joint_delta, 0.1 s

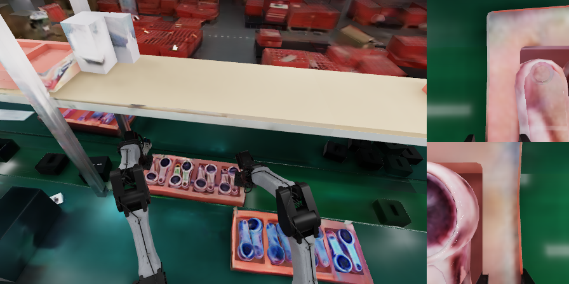R joints 23 127 93 -33 10 23, 479 -54 22, 42 0 -91, -3 -100 -1, 23. L joints 25 139 118 -51 9 25, 507 436 38, 35 -1 -94, -3 -100 0, 34. Camera -96 68 871, 70 4 -71, 9 -99 3

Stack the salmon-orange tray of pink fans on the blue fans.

R498503508490504494477 L502498505493506498500
